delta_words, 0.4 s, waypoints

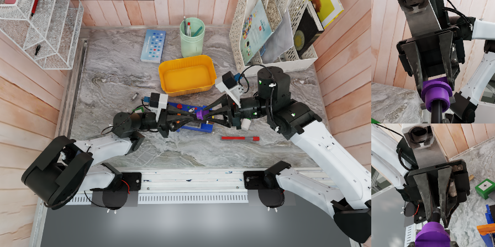R 58 530 198, -96 26 -6, 8 47 88, 27. L 8 552 196, 97 -24 0, -6 -24 -97, 11. Camera 808, -1 95 30, 100 1 0

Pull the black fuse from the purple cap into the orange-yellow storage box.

R down 2 tipaway 0 close 10 L up 4 near 2 tipnear 1 ccw 2 tipleft 4 close 11
